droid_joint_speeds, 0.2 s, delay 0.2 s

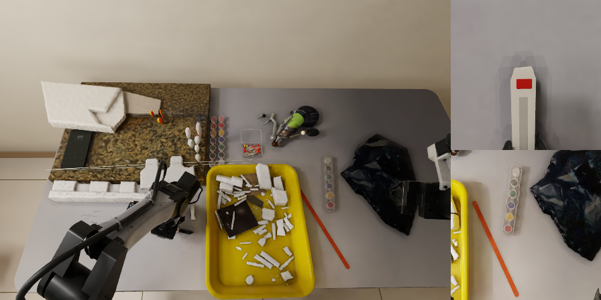R joints -13 76 100 -84 -7 -11, 276 -356 329, 51 0 -86, 0 -100 0, 92. L joints -26 105 61 -54 -13 -106, 259 225 23, -2 27 -96, 98 -19 -7, 14. Camera 75 54 855, 48 -1 -88, 3 -100 2

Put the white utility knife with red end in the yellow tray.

[0.00, 0.00, 0.00, 0.00, 0.00, 0.00, 0.00, -0.34, -0.12, 0.54, -0.72, 0.01, -0.09, 1.00]
